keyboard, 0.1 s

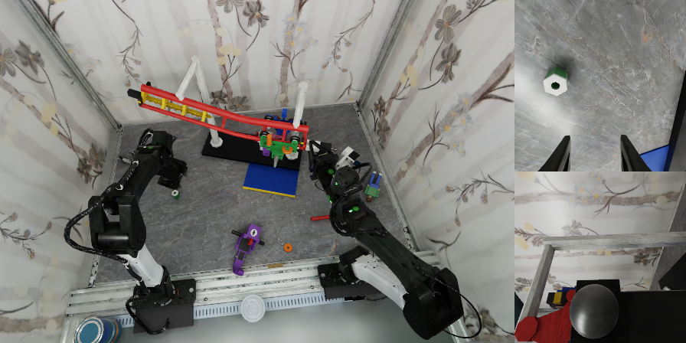R 154 668 478, -30 -1 95, -3 100 0, 19. L -298 867 473, 12 97 21, 37 -24 90, 43. Camera 961, -2 86 51, 100 2 0

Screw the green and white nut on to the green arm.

R> x15 L> a5 f3 w2 k1 j1
